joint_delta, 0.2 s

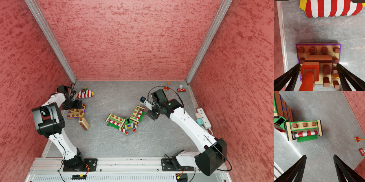R joints 29 76 71 -55 -1 -30, 284 -142 194, 43 26 -87, 81 -54 24, 69. L joints 21 112 80 -44 4 16, 396 444 46, 26 2 -97, 8 -100 0, 92. Camera -122 -36 893, 63 -1 -77, -1 -100 1

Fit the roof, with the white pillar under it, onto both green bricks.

R500500500500500500501 L497501500500497501501
